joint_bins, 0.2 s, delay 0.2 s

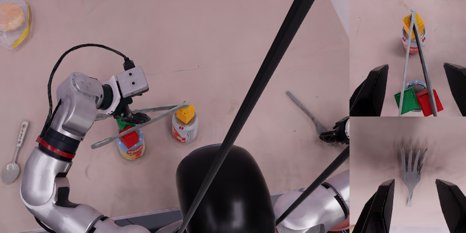R joints -86 -91 132 32 -90 -5 -44, 251 -391 27, 41 17 -90, -35 94 2, 45. L joints -82 64 -44 3 -36 47 -73, 325 77 199, 14 -66 -74, -99 -13 -7, 61. Camera -105 94 906, 48 -10 -87, -20 -98 0

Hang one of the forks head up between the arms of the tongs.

133 133 128 132 132 131 129 140 128 128 128 128 128 128 128 189
